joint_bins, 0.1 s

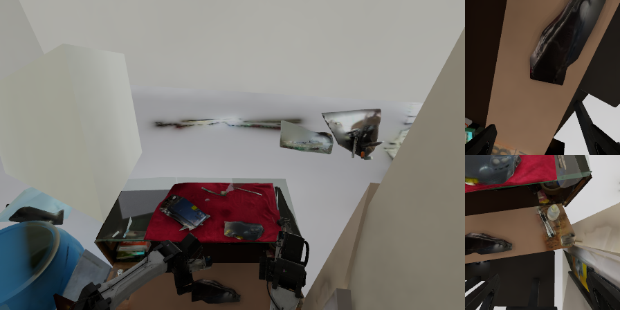R joints -12 76 98 -83 -6 -12, 279 -271 320, 49 1 -87, 3 -100 0, 95. L joints -31 91 77 -65 -1 33, 278 70 153, 16 -7 -98, -88 -45 -12, 95. Camera -128 -174 1103, 78 12 -61, 15 -99 0

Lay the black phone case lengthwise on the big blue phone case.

128 128 128 128 128 128 255 123 135 130 131 127 130 255
